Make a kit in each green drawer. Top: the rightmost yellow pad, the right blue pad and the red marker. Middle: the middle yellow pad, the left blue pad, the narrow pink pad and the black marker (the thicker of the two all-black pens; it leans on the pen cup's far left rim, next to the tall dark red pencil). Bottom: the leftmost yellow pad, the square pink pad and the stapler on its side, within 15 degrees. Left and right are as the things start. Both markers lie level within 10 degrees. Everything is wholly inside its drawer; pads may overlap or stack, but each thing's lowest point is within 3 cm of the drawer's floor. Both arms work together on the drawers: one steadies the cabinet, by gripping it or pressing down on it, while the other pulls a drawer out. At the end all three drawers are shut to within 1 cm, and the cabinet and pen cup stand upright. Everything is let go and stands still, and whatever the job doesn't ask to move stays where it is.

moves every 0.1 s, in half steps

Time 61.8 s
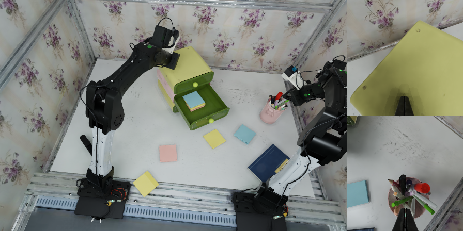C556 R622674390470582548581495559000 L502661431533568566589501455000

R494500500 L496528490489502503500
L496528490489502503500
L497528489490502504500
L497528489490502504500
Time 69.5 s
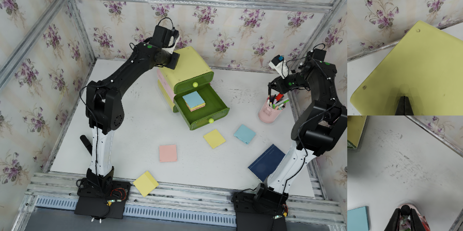C556 R611674406466579552582497558013 L502661431533568566589501455000

R483390492523494528500 L496528490490502504500
R493366487530494529500 L496528490489502503500
R491358472536484518500 L496528490489502503500
R485354461541474506500 L496528490489502503500
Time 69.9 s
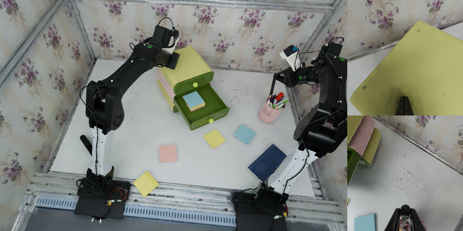C556 R611660406455567559581503559012 L502661431533568566589501455000

R427396443538450492500 L496528490490502504500
R375438431534430480500 L496528490489502503500
R336474422529414473500 L497528489489502503500
R322494422525406469500 L496528490490502504500
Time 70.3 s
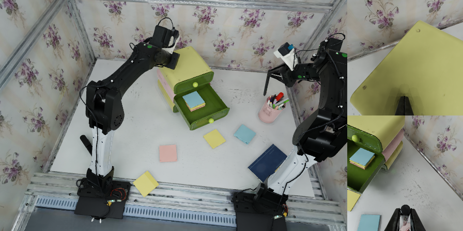C556 R594648398439560552557487581012 L502661431533568566589501455000

R332502423526406467500 L496528490489502503500
R340504423528408466500 L496528490489502503500
R345504422529410464500 L496528490490502504500
R348504422531410463500 L496528490489502503500
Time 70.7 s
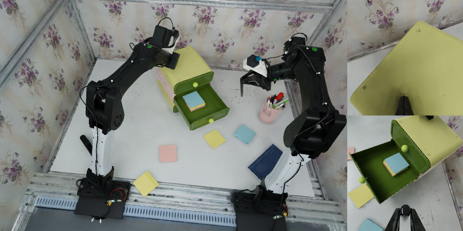C556 R566651390428564526511473596012 L502661431533568566589501455000

R353510421531414463500 L496528490489502503500
R360514426529416464500 L496528490489502503500
R395546448514434469500 L497528489490502504500
R429572473500452472500 L496528490489502503500
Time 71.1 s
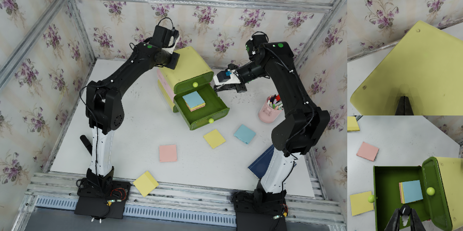C556 R542651380429570506470462588012 L502661431533568566589501455000

R472594506487476473500 L496528490489502503500
R499598530484490476500 L496528490489502503500
R498576528490498482500 L496528490490502504500
R488556519497500486500 L496528490489502503500
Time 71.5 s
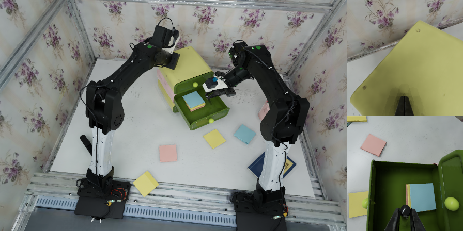C556 R537667384435576492459474587012 L502661431533568566589501455000

R472542500501500490500 L496528490489502503500
R455544487503498491500 L496528490489502503500
R449554481501498493500 L497528489489502503500
R453554485504502493500 L497528489490502504500
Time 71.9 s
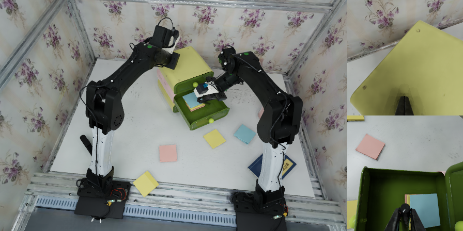C556 R528674382436576490457474586013 L502661431533568566589501455000

R460558489503504491500 L496528490490502504500
R465560493503504491500 L496528490489502503500
R472562495503504491500 L496528490489502503500
R476564496503504491500 L496528490489502503500
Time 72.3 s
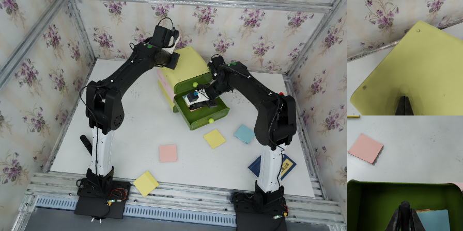C556 R521683381436576490456475586012 L502661431533568566589501455000

R482566499501502493500 L496528490489502503500
R487564502501502493500 L496528490489502503500
R493564502498502493500 L496528490489502503500
R496570496496502490500 L496528490490502504500
